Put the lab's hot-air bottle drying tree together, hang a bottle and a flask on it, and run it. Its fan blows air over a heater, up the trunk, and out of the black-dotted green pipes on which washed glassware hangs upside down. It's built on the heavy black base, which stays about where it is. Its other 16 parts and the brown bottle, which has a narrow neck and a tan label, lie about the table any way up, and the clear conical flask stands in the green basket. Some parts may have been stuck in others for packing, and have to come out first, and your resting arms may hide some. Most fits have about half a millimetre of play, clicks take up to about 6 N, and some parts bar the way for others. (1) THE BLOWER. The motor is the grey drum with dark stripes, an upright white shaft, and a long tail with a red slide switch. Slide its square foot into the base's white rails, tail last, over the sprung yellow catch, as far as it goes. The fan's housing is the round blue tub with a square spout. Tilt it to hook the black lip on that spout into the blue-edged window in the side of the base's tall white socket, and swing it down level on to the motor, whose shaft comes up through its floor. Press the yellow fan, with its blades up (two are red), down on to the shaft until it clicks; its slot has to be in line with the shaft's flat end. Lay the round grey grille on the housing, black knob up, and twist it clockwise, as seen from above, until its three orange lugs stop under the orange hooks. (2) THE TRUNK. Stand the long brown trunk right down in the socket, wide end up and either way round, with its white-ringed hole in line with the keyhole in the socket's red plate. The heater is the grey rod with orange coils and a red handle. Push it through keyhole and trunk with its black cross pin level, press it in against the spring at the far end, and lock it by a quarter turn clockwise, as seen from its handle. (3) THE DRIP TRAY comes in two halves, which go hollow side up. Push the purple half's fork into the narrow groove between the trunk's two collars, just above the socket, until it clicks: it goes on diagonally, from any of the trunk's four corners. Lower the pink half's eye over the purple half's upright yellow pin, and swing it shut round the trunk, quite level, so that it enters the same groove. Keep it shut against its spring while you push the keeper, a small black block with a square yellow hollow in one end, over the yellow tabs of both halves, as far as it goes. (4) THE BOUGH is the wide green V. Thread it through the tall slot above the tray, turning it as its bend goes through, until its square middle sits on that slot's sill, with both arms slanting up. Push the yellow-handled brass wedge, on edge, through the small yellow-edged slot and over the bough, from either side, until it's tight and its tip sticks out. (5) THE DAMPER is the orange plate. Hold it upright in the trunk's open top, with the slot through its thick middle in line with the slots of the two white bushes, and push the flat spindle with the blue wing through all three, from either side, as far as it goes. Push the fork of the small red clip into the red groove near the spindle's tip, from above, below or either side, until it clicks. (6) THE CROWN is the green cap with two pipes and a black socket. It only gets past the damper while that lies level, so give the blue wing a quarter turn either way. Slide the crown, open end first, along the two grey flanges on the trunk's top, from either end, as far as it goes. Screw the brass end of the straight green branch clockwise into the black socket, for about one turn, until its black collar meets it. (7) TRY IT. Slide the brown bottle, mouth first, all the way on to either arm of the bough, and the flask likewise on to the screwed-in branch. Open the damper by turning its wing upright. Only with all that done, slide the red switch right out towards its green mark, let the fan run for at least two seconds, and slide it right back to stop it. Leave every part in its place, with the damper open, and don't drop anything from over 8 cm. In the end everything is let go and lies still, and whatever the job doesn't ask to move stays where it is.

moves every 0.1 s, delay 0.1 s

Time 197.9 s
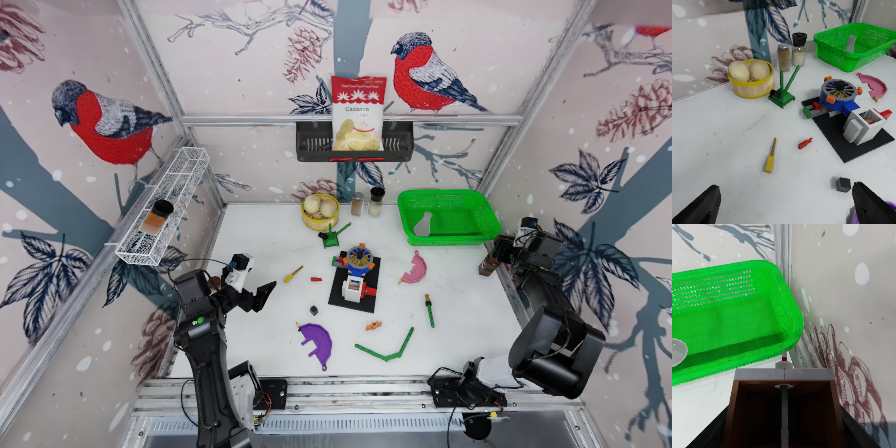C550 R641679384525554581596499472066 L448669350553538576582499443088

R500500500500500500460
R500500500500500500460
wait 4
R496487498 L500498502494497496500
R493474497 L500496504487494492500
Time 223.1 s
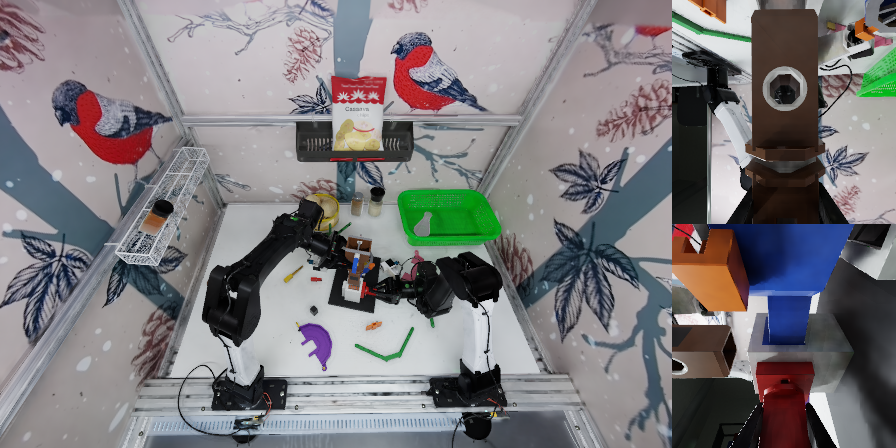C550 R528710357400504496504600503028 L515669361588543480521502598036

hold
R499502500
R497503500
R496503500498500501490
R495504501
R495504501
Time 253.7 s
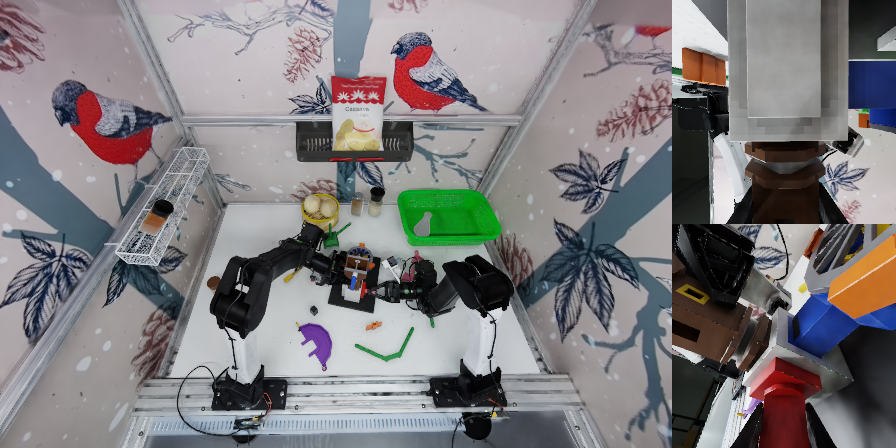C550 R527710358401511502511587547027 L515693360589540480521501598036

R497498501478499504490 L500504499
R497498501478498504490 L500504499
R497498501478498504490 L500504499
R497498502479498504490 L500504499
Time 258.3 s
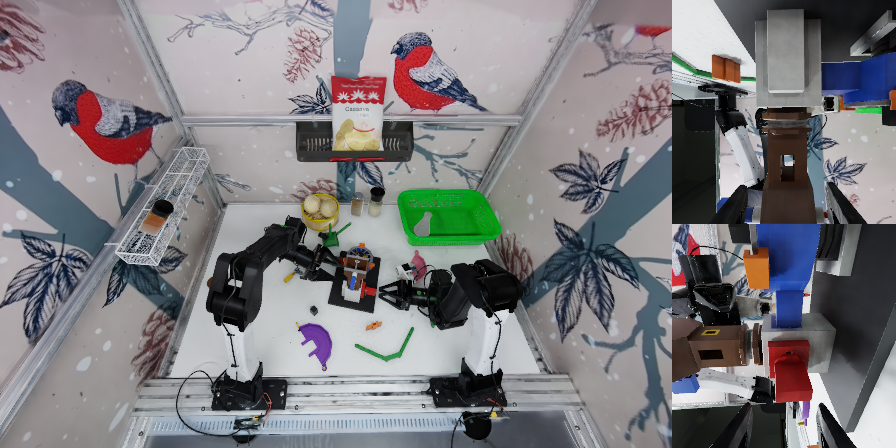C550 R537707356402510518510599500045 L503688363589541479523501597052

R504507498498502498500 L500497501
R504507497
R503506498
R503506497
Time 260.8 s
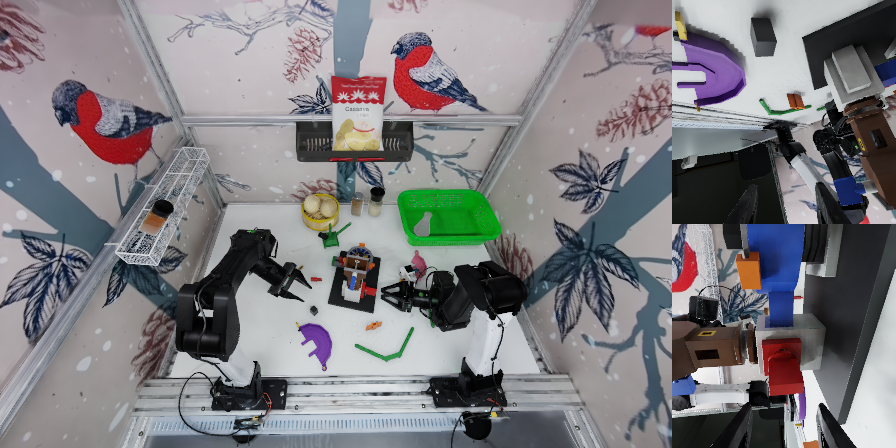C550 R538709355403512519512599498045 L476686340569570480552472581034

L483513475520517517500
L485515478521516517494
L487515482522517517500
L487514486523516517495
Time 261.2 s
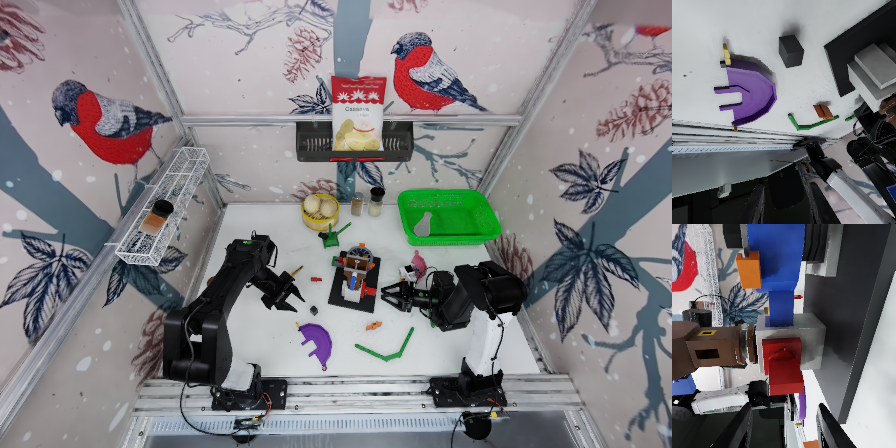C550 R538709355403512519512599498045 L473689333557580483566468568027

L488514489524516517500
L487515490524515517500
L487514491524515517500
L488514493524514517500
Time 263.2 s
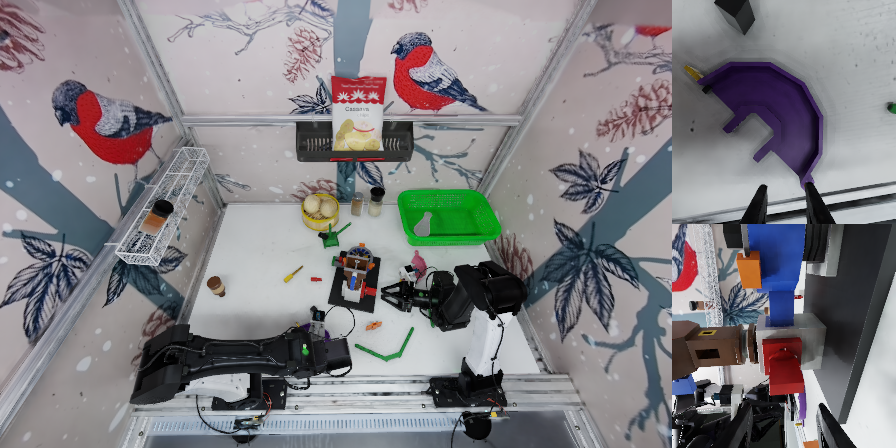C550 R538709355403512519512599498045 L487711309507593537599498486025

L519496507512499496500
L518495507511499496500
L517493508511499496500
L516493507511499496500
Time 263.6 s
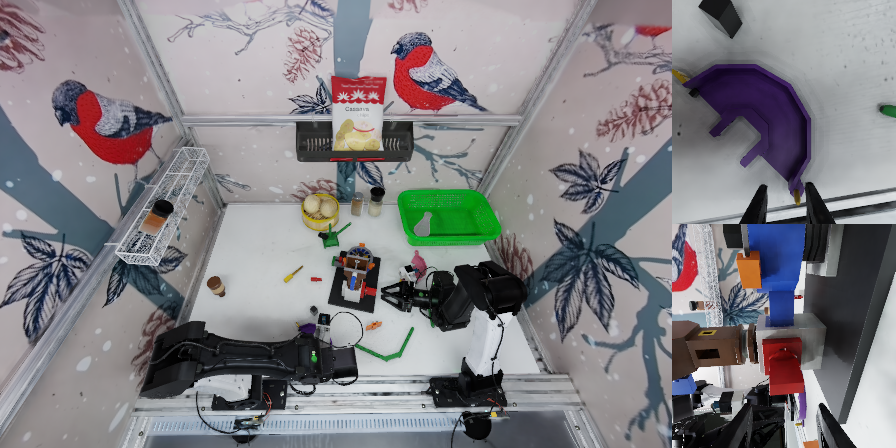C550 R538709355403512519512599498045 L490712308506591540599500484025

L516494507510500496500
L515494506510500496500
L513493507509499496500
L511492508508499495500
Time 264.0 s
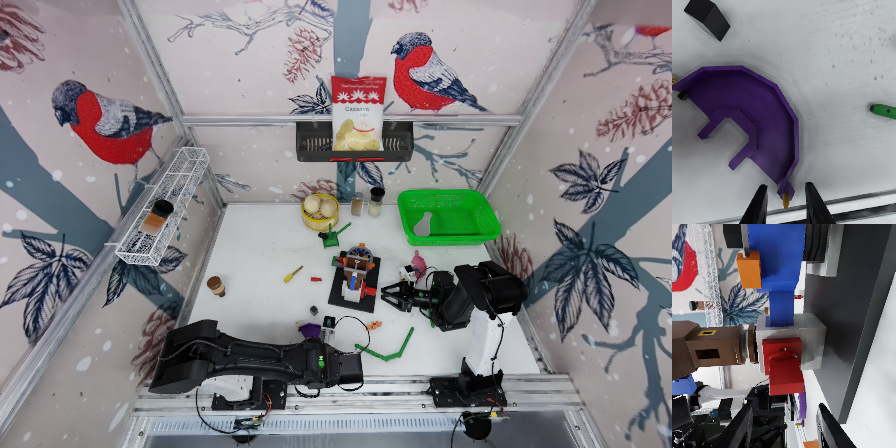C550 R538709355403512519512599498045 L492713308505590543598502483025

L508491509508499495500
L507492508508499495500
L506492508507499495500
L506492508507499495500
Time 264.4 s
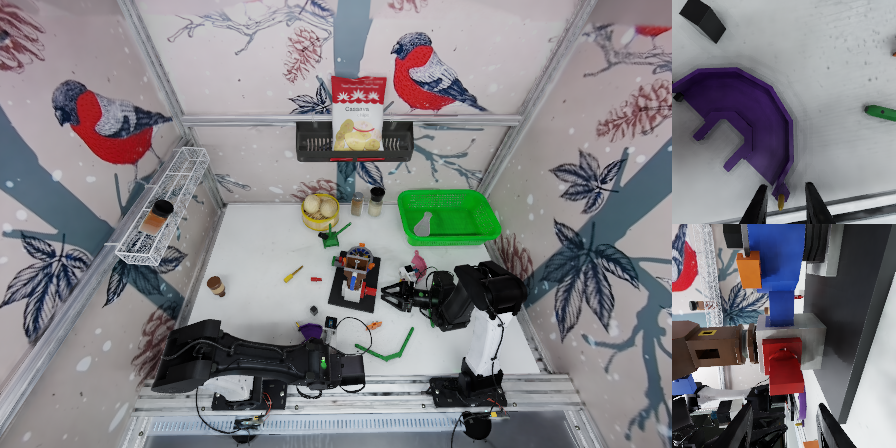C550 R538709355403512519512599498045 L494713308507589545599501483025

L505493507506499496500
L503494505505499497500
L501496503503499498500
L500497501
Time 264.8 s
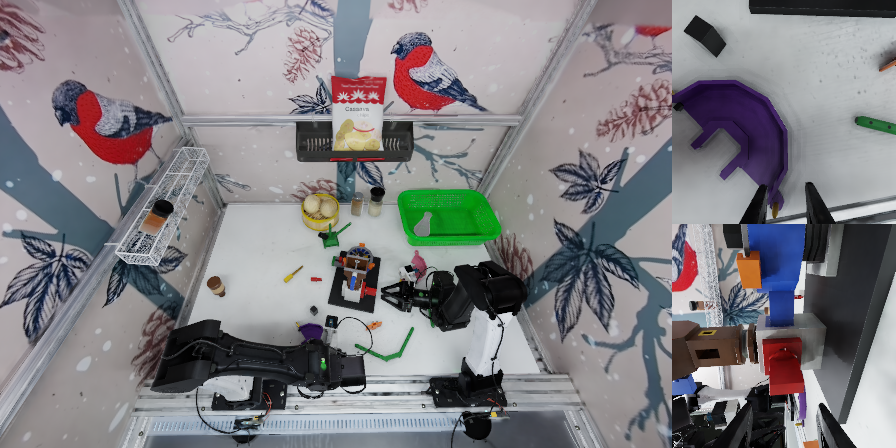C550 R538709355403512519512599498045 L495711310509587549599499484025

hold
hold
hold
hold
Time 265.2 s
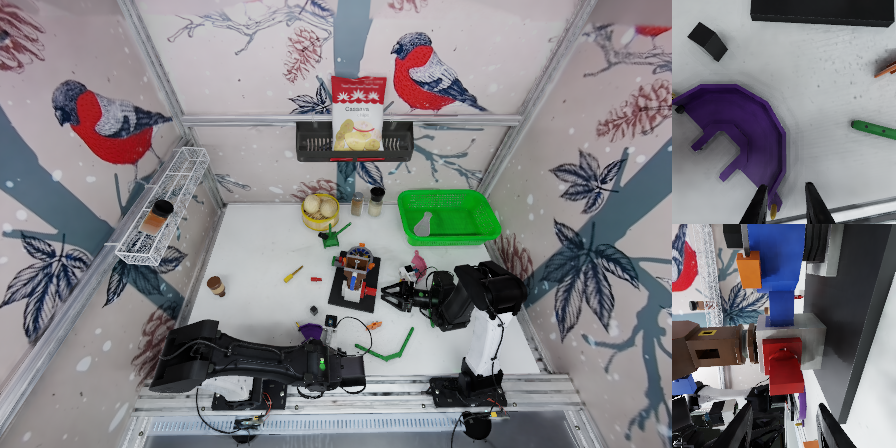C550 R538709355403512519512599498045 L495711310509586550599498484025

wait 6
L500510504
L501517508
L501520509
L502521510
L505518508
L505517507
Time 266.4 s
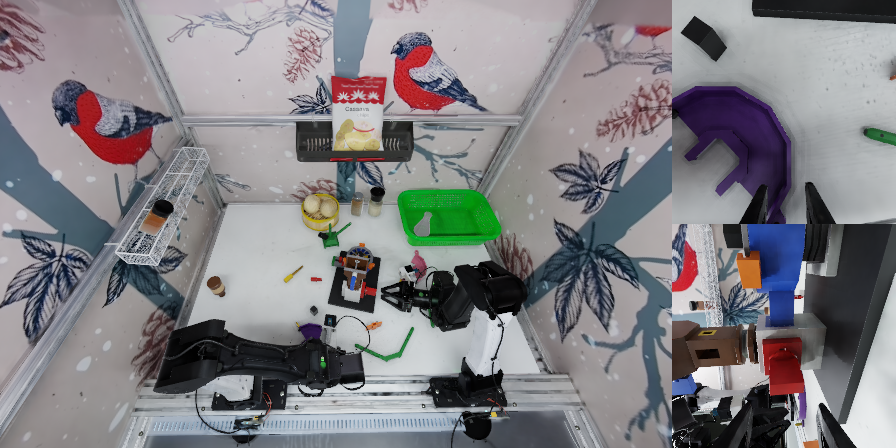C550 R538709355403512519512599498045 L495716313508586550599499485025

L504515506
L503514506
L503514506
L502514505
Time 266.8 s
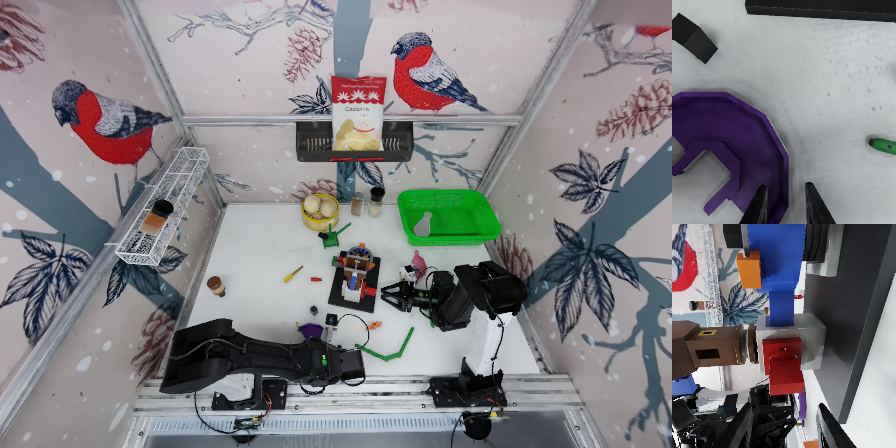C550 R538709355403512519512599498045 L495719315509586550599498485025

L502514505
L501511503
L501509502
L500507501
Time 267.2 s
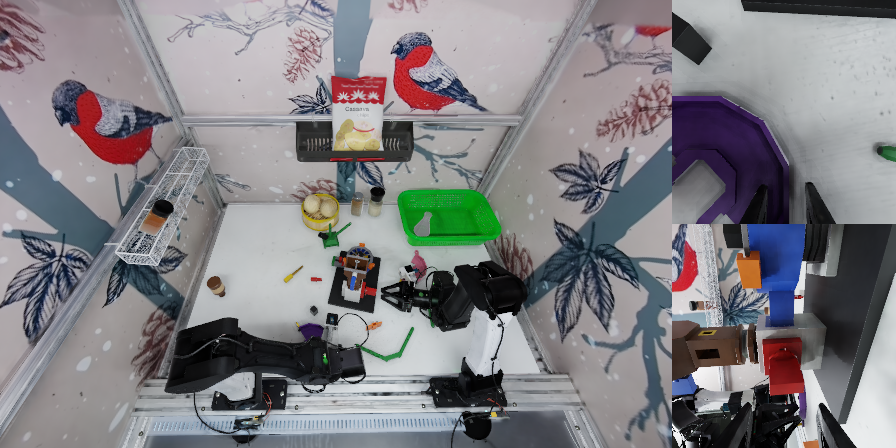C550 R538709355403512519512599498045 L496720315509586550599499485025

L500507501
L499507501
L498507501
L498506501
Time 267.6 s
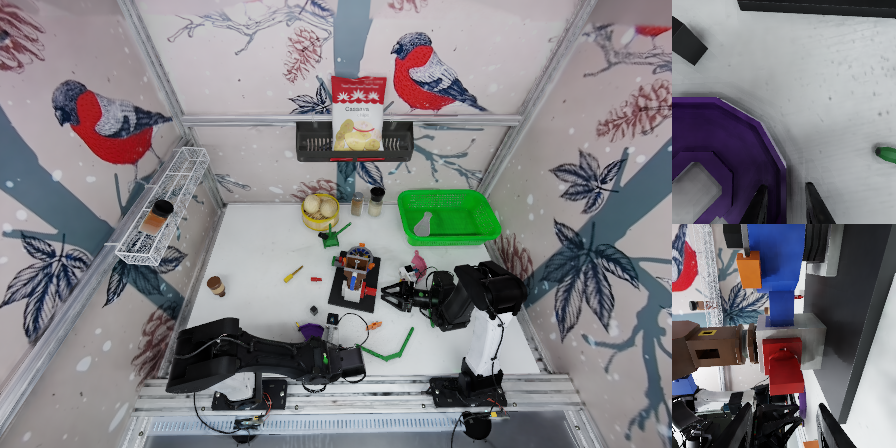C550 R538709355403512519512599498045 L496721316509586550599499484025

L499503500
hold
hold
hold
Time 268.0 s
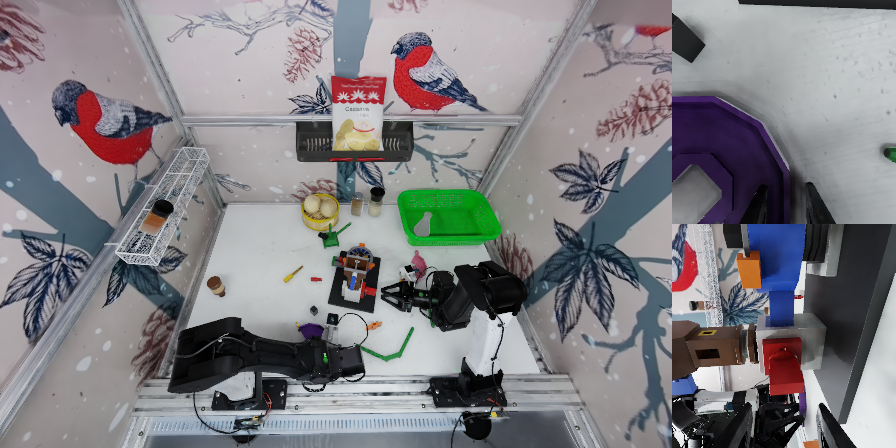C550 R538709355403512519512599498045 L495722315509587549599499484025

hold
hold
L500500500500500500476
L500500500500500500476
L500500500500500500492
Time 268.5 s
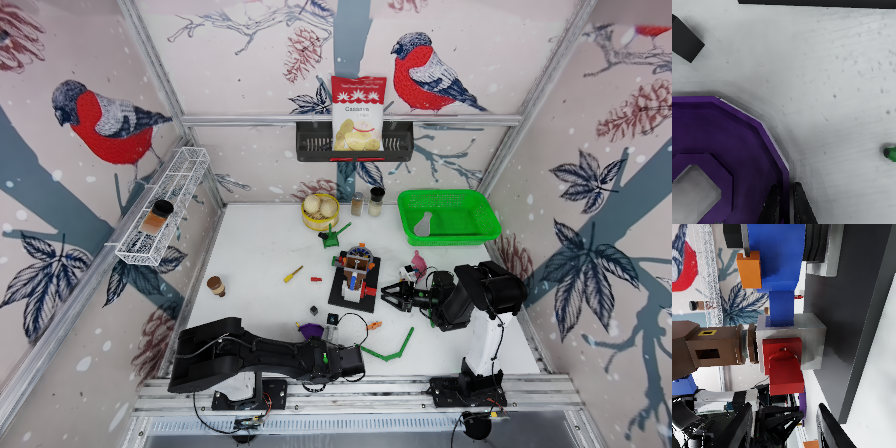C550 R538709355403512519512599498045 L495722315509587549599499484003

hold
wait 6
R502496498501499499500 L500485500
R504492496501498498500 L500470500
R504493496501498498500 L501470501
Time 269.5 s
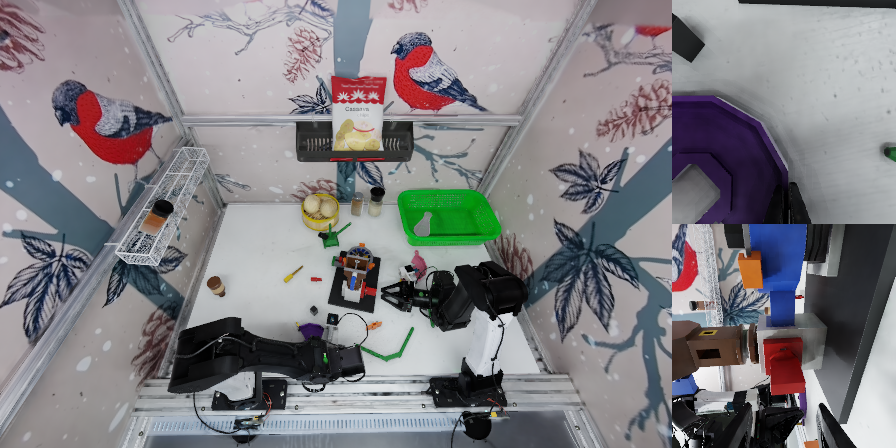C550 R539706355403512519512599501045 L495719315509587549599499484003

R505495494500497497500 L503460501501501498498
R505499492498497496500 L498458500501502501498
R504501492498497496500 L496464499
R504498492499497496500 L495460497505508501498
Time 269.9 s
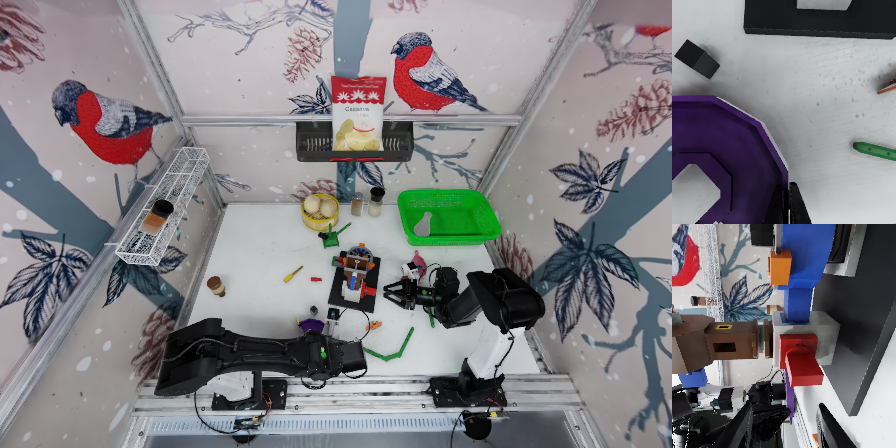C550 R540703354403513518514599503045 L497709316511586549598497483004

R505499492498496496500 L491459495508513502498
R504500494498497497500 L491462496509513502498
R504495494499496496500 L494456497511516501498
R504493493499495496500 L494453498513518502498
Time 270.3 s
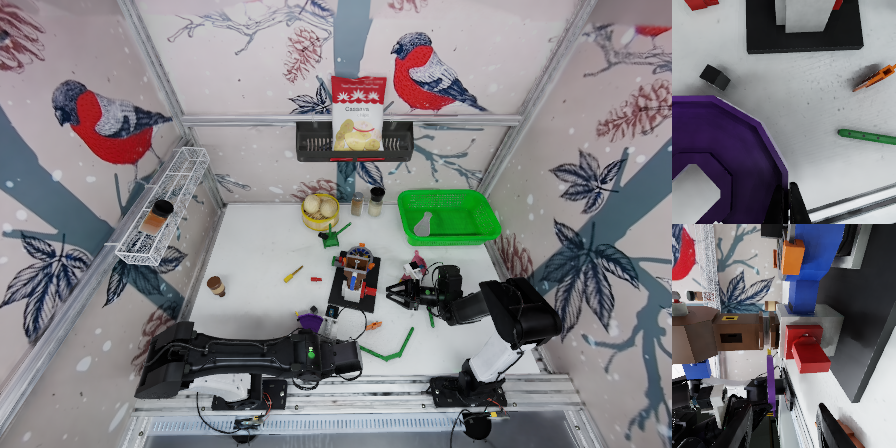C550 R541702352403517516518598503045 L495700314516584551596499472003

R504492495500495496500 L495460498512515502498
R505491494500495496500 L495455499513516501498
R505493491498495496500 L494454498514518502498
R504495491497496497500 L495459499512515501498
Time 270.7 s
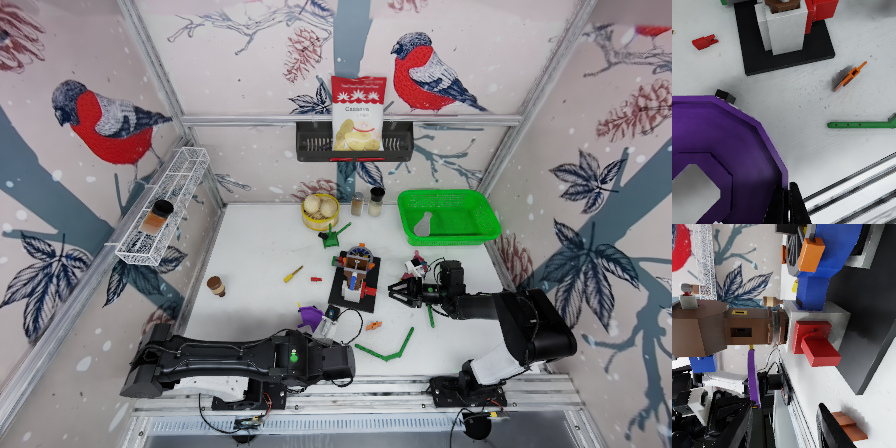C550 R543697351403521513522597506045 L493688312526579556588504453004

R504491490499495496500 L496456499513516500498
R505490489499494496500 L497456500515518501498
R505484489500494495500 L502457500516522501498
R504480487500493495500 L506458502517523499498
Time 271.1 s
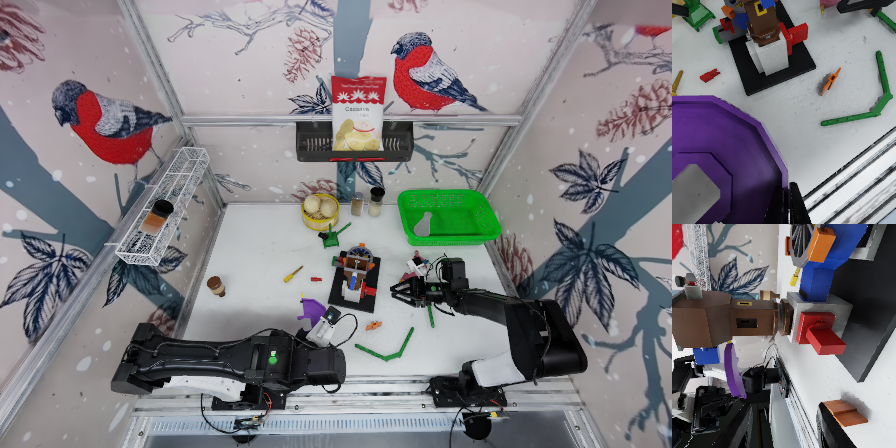C550 R544694350404525511526596509045 L493680311534574557580509440003

R503480485500493494500 L513467505518524499498
R504481484499493494500 L521472505518525498498
R505482484499494493505 L528480507518525498498
R505483484499494493505 L532487508517525498498
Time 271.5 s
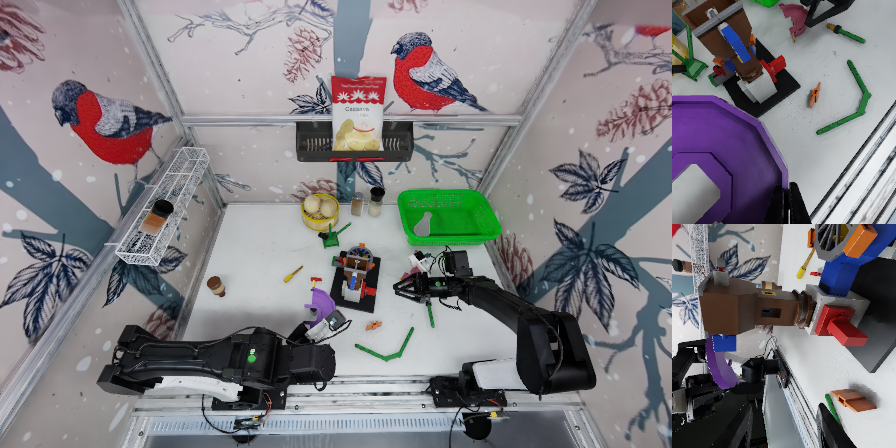C550 R545686347405530505530594515048 L496674312547566558561523424004

R505479483500493492500 L537491507516526497498
R506474482500493491500 L542489506515528494498
R506470481501492490500 L544487505514528493498
R506469479501492489500 L544484504514527491498
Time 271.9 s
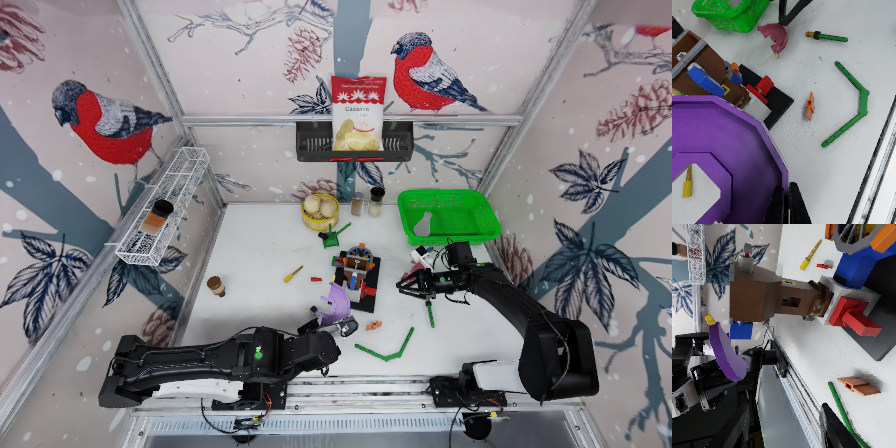C550 R546676345407537502536591522050 L504678316557562553542534416004

R506471477500491489500 L545483502514527491498
R506472475499491489500 L544484502514527491498
R505472474499491488500 L535481500511520491498
R504471474499491488500 L526478497508514490498
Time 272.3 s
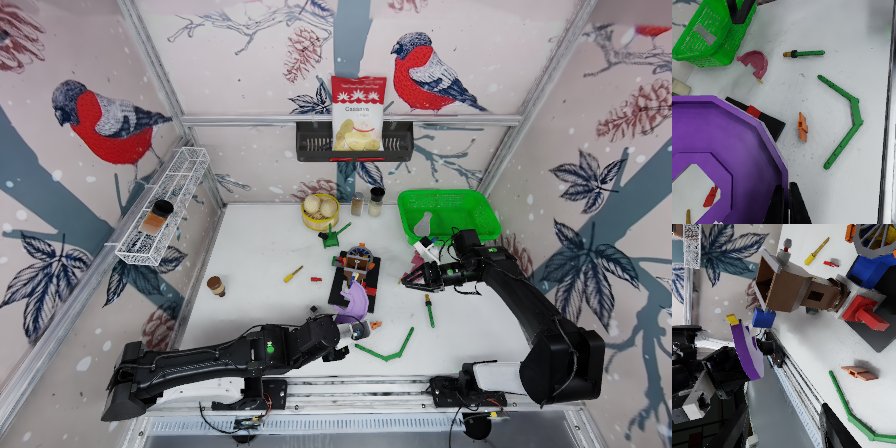C550 R548666342411546498543585530050 L512680318567559546524541412004

R495474469499489487500 L518476495506509490498
R487478467498489486500 L513478497504506490498
R488488471496491488500 L510481498503504491498
R488496476495495489500 L509482498502503492498
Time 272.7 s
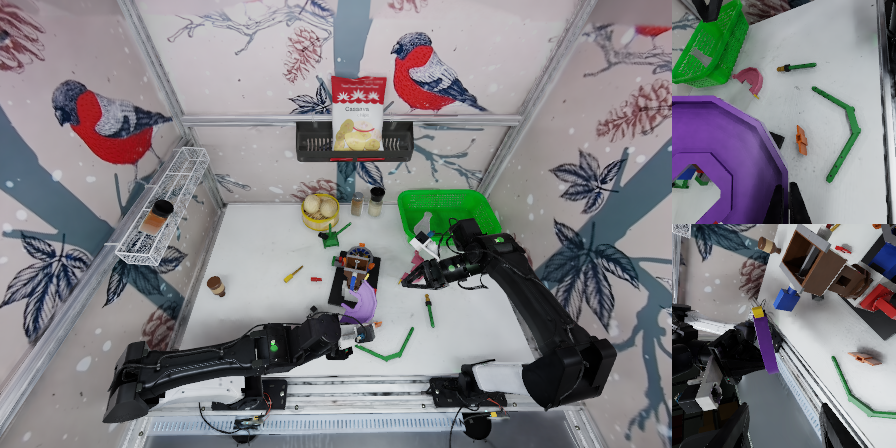C550 R543658335417555490547579539050 L514678317571555544521543412004

R488502482494497490500 L507484499501502492498
R486503484494498491500 L505487500501501494498
R490500490496499494500 L503491500501500496498
R492499495497501495500 L501496501
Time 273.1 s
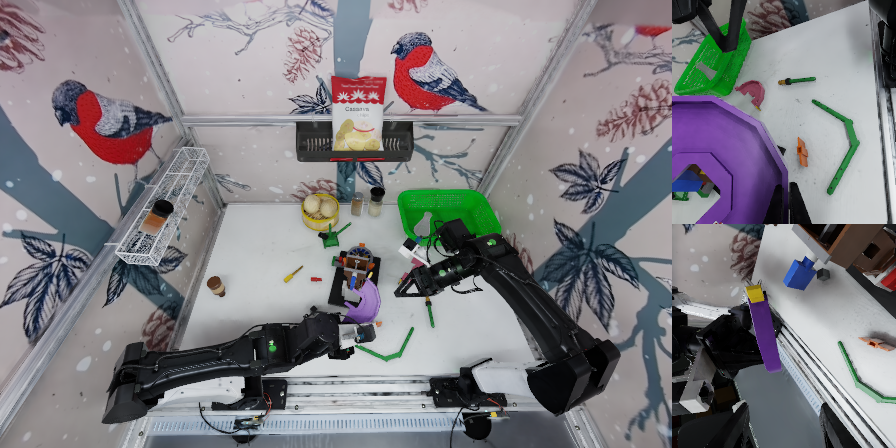C550 R539660330422560484551577538050 L516675317575551543522543412004

R493498496498501496500
R491498494499499497500
R492497494499499497500
R493498495499500497500
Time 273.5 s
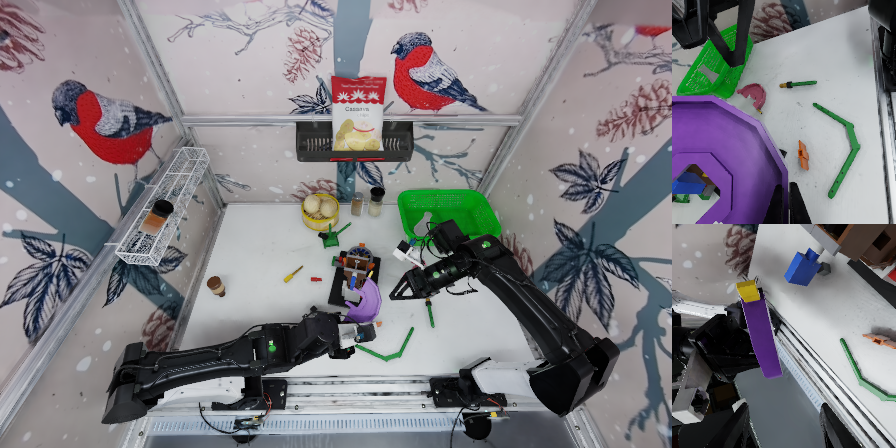C550 R536660329423562483553576538050 L516675317575550543522543412004

R493498495499500497500
R493498496499500497500
R495498497
R498497498
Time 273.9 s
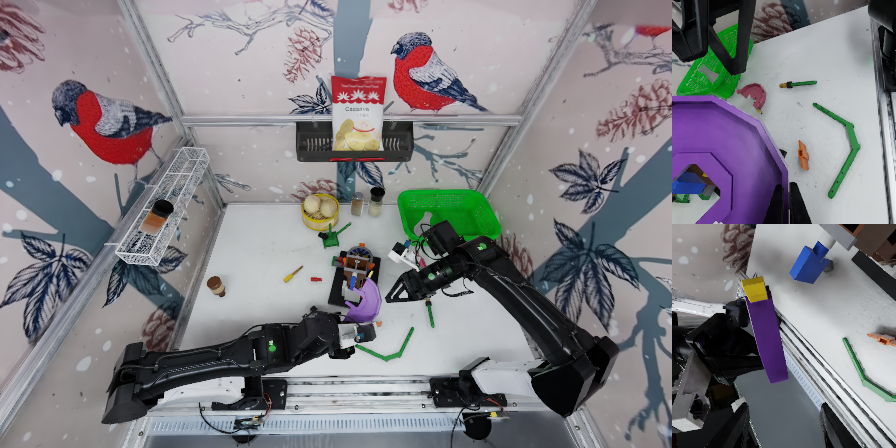C550 R534661328425563482554575538050 L516675317575550543522543412004

R499497499
R500497499
R500497499
R500496498
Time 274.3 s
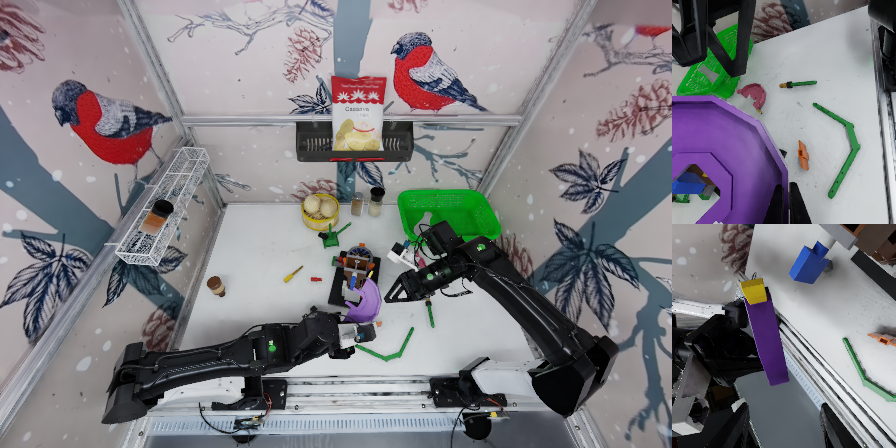C550 R534660328425563482554575538050 L516675317575550543522543412004

R500497498
R500499498
R501501498
R501502499
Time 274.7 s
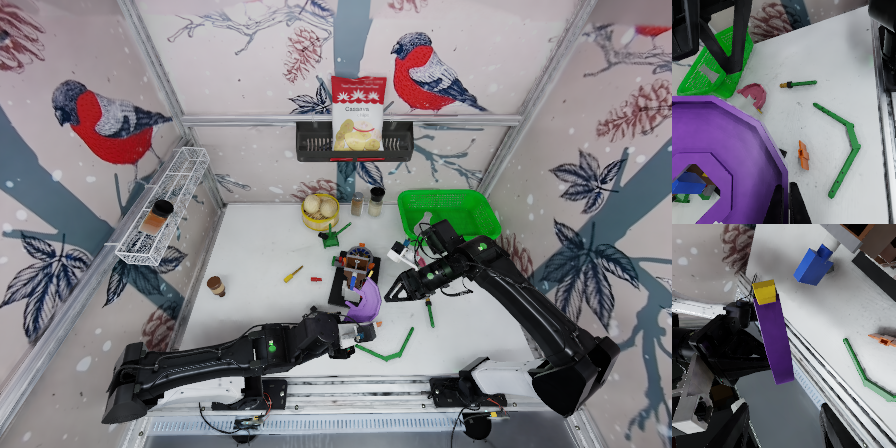C550 R534660328425564482555575538050 L516675317575550544522543412004

hold
hold
hold
hold
